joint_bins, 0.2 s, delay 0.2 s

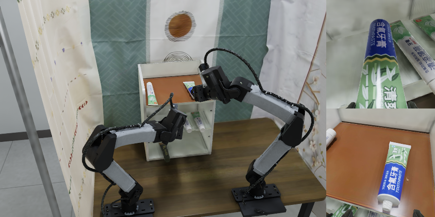R joints 57 68 86 -49 37 20, 258 -64 390, 88 23 -42, 26 -97 0, 60. L joints -60 63 45 -19 -39 -21, 250 50 216, 86 -22 -47, -29 -96 -7, 49. Camera -862 248 1061, 83 -12 -55, -15 -99 -1

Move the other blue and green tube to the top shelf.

114 117 118 132 92 109 173 138 126 131 126 161 145 16
